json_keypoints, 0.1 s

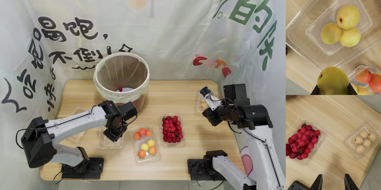R 189 -267 244, 47 18 -86, 56 -82 14, 34. L 124 140 103, -2 1 -100, 80 -60 -3, 34. Camera -152 21 898, 54 0 -84, 1 -100 1
{"right": {"points": [131.9, -288.5, 347.8, 173.7, -245.2, 240.6, 203.6, -289.1, 248.0]}, "left": {"points": [126.3, 138.0, 223.4, 145.2, 123.4, 102.7, 102.0, 155.8, 104.2]}}

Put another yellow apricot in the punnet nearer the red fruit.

{"right": {"points": [131.9, -288.5, 348.0, 173.6, -244.9, 240.8, 203.9, -289.4, 248.2]}, "left": {"points": [127.8, 147.9, 226.4, 146.9, 133.9, 106.2, 106.5, 162.2, 106.6]}}
